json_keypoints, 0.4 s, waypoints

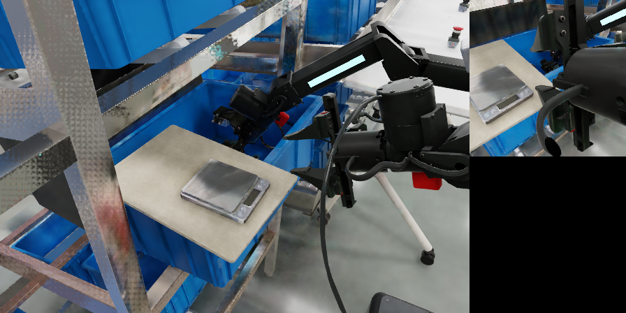R 613 -74 -22, 53 -1 -85, 0 100 -1, 66. L 357 187 245, 91 -3 -42, 40 -21 89, 51. Camera 210 635 610, 38 -68 -62, -87 -49 0
{"right": {"points": [549.5, -73.2, 79.9, 612.6, -117.4, -21.7, 612.8, -30.9, -22.4]}, "left": {"points": [248.2, 190.6, 295.5, 371.4, 179.1, 277.0, 342.9, 194.1, 213.9]}}

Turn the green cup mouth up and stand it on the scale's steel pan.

{"right": {"points": [527.5, -64.5, 165.7, 596.5, -104.3, 67.5, 595.9, -24.5, 67.2]}, "left": {"points": [263.3, 178.3, 292.6, 382.0, 138.6, 283.0, 364.3, 169.6, 218.4]}}
